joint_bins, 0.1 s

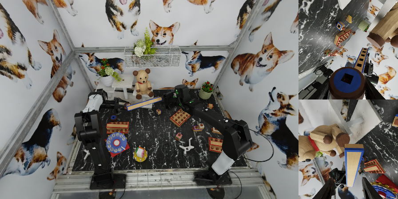R joints 27 98 78 -11 -19 95, 425 -21 242, 57 67 -48, -51 -17 -84, 48. L joints 9 117 96 -68 69 -38, 413 211 195, 15 -92 -37, 65 -19 74, 51. Camera -130 71 884, 65 -2 -76, -3 -100 0

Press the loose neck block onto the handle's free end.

128 128 128 128 128 128 133 128 128 128 129 128 128 28
